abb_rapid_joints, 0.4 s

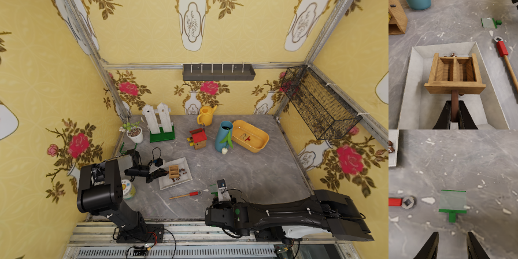R joints 84 84 42 -35 39 69, 133 -58 63, 65 11 -75, 18 -98 1, 33. L joints 13 99 46 -44 56 97, 262 224 54, 13 -82 -56, -99 -16 1, 8. Camera -59 61 802, 64 0 -77, -1 -100 -1
T_ROB_R: MoveAbsJ [84.4,83.9,41.9,-35.1,39.4,68.8], vmax, fine, tool0;
T_ROB_R: g_MoveTo 33.1;
T_ROB_L: MoveAbsJ [13.3,98.6,45.9,-43.9,55.9,97.2], vmax, fine, tool0;
T_ROB_L: g_MoveTo 7.7;

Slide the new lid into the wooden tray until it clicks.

T_ROB_R: MoveAbsJ [83.8,86.5,41.7,-33.0,43.1,70.9], vmax, fine, tool0;
T_ROB_R: g_MoveTo 33.6;
T_ROB_L: MoveAbsJ [13.3,100.1,45.5,-41.7,62.3,96.2], vmax, fine, tool0;
T_ROB_L: g_MoveTo 0.0;
